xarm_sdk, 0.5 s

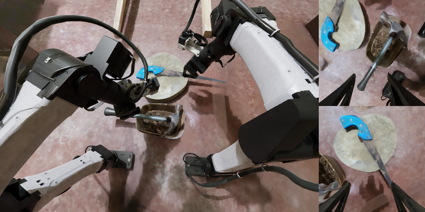R 393 -116 178, 19 35 -92, 83 -56 -3, 84. L 208 91 208, 14 -23 -96, -91 -41 -4, 67. Camera 72 -16 599, 32 5 -95, 7 -100 -3
right.set_servo_cartesian([393.2, -115.7, 177.8, -177.8, -23.4, 55.3])
right.set_gripper_position(782)
left.set_servo_cartesian([208.4, 91.3, 208.2, -177.9, -15.8, -66.2])
left.set_gripper_position(617)

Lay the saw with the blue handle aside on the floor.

right.set_servo_cartesian([445.5, -11.1, 139.8, -179.2, -25.3, 79.4])
right.set_gripper_position(773)
left.set_servo_cartesian([184.5, 24.6, 169.2, -180.6, -13.4, -92.1])
left.set_gripper_position(610)
